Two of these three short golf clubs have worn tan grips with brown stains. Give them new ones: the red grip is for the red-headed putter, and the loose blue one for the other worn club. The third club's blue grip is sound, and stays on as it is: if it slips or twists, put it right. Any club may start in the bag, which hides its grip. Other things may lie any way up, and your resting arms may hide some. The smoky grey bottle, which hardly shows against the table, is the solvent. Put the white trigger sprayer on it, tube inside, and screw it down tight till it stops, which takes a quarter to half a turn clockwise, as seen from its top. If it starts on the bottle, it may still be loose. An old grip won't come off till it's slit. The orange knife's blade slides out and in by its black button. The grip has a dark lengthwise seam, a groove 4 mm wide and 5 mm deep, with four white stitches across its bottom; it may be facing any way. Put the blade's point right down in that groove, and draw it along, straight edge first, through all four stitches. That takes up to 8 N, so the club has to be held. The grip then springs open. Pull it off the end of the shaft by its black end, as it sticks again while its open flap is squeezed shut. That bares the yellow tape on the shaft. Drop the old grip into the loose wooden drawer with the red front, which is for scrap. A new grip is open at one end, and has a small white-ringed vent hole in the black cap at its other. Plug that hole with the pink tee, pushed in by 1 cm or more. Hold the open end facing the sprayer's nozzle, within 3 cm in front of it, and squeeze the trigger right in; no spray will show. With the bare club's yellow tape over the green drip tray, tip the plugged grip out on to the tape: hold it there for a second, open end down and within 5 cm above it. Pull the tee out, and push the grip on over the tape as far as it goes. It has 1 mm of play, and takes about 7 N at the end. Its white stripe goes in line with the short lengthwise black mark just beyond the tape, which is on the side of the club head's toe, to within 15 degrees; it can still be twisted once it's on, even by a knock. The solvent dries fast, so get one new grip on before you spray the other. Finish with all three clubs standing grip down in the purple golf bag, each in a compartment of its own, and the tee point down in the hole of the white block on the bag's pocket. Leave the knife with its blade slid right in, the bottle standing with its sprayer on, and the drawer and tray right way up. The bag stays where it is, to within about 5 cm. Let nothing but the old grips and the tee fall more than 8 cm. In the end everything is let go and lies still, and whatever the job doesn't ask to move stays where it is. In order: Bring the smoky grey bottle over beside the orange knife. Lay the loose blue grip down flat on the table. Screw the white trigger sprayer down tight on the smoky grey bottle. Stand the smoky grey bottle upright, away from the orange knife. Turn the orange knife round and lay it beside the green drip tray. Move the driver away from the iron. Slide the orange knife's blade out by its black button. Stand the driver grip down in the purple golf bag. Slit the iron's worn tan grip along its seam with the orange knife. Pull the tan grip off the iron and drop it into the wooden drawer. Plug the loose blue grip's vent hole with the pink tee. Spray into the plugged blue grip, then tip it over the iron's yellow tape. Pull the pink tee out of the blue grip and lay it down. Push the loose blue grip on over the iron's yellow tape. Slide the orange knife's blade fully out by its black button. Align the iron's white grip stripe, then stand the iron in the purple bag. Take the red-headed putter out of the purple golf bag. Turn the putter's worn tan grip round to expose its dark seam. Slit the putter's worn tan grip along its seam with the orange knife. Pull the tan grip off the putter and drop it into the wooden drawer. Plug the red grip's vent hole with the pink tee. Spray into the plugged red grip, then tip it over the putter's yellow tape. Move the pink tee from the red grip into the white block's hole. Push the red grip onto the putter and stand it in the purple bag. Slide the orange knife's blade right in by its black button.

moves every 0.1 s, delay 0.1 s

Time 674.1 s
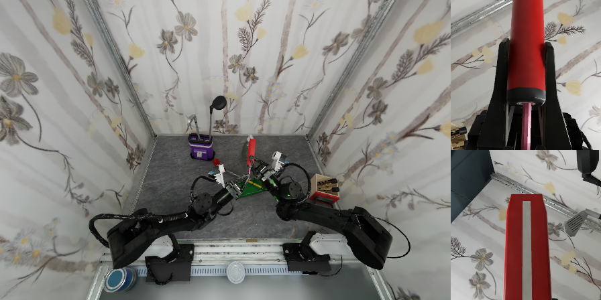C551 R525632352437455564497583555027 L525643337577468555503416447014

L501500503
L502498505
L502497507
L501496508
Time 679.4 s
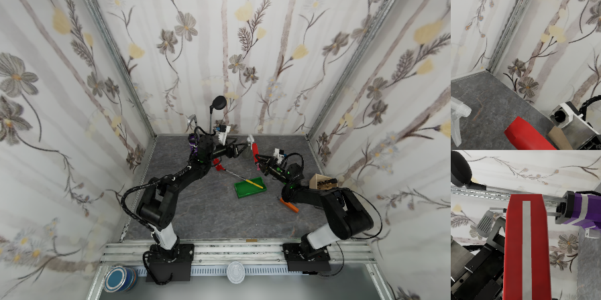C551 R540665377423493564501599512027 L522651389589504545542459419096

R504518506490494501490 L503534525510505516500
R502514504492494501490 L503535524511506517500
R502512504494495500490 L502533523511506515500
R501509504496496500490 L501537523510507515500
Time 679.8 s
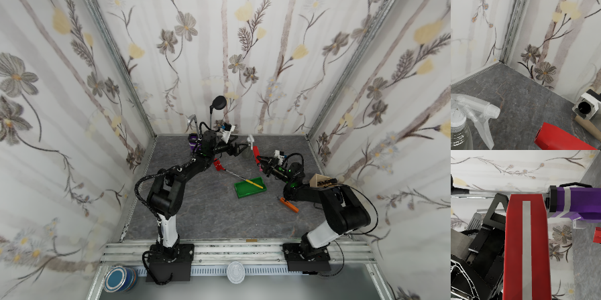C551 R542669378421497562499600503027 L524660398590513541543474414096

R499506503497497500490 L500538521510508515500
R497505502498497500490 L500537521510508514500
R497504503 L499529512507506510500
R498504503 L498526508506505509500
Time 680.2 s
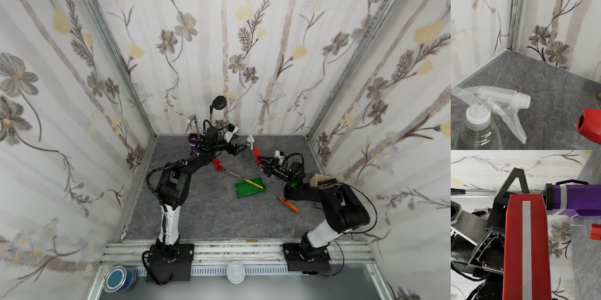C551 R542670378421498561499600502027 L524669405591520537540487409096

R498504503 L498523507505505507500
R498504504 L497520510506505506500
R498504504 L496521509504504506500
R498504504 L496520507503504505500
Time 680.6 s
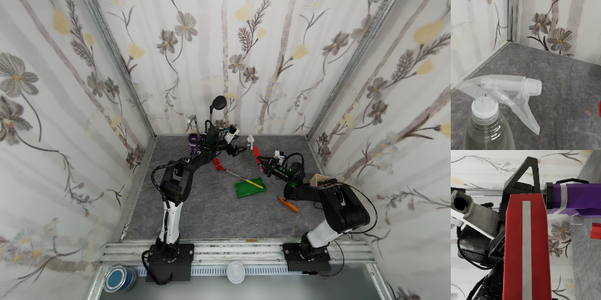C551 R542670378420498560499600502027 L524674408591523534536494407096

R498504504 L497515504502503504500
R498504504 L498513504502503504500
R499504503 L497513504502503504500
R500502501 L497514505502503504500
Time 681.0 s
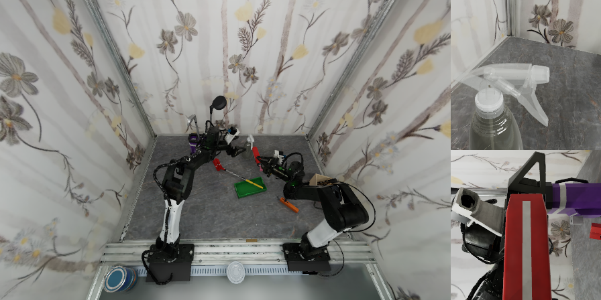C551 R542671379420498560499600501027 L525676409591525532534498406096

L496517505501502504500
L496515504500502503500
L496512502
L497509501
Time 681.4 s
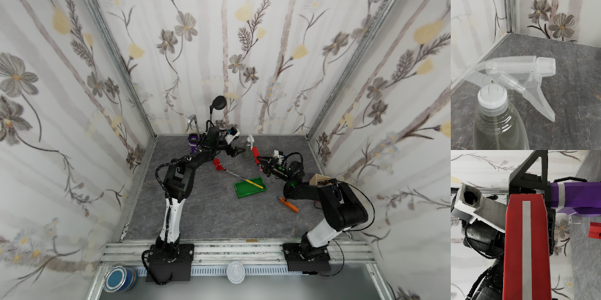C551 R542671379419499559499600501027 L524679410591526531532500405096

L497507501
L497507501
L497507501
L497507501
L497507501
L497507501
L497507501
L497507501
L497507501
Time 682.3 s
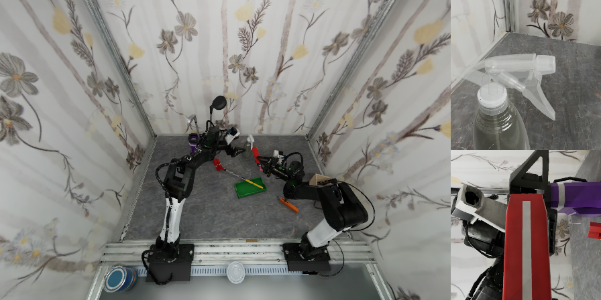C551 R542671379419499559499600501027 L524679410591526531532500405096

L498505500
L499503500
hold
hold
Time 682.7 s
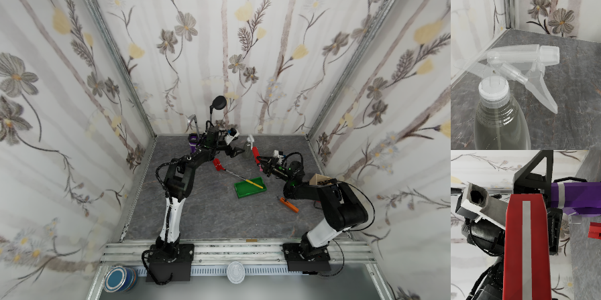C551 R542671379419499559499600501027 L524680410591527530532500405096

R499500504 L512503507
R499501508 L523506514
R499501511500501499490 L531509518
R500502508 L524510510
R500502508 L524510505
